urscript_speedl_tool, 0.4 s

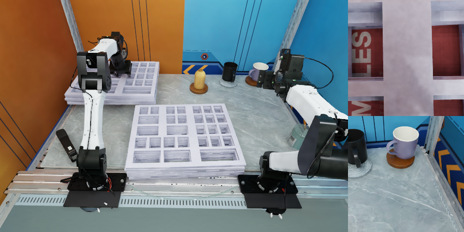R 409 434 715, 24 39 89, 97 -4 -24, 93. L -265 567 957, 0 89 45, 100 1 -2, 60. Camera 676, 1 67 74, 100 -1 0

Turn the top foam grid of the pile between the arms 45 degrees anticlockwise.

speedl(in_tool([0.000, 0.000, 0.000, 0.00, 0.00, 0.00]), a=5) # right
rq_move(0) # right
speedl(in_tool([-0.001, 0.000, 0.000, 0.00, 0.00, 0.00]), a=5) # left
rq_move(91) # left
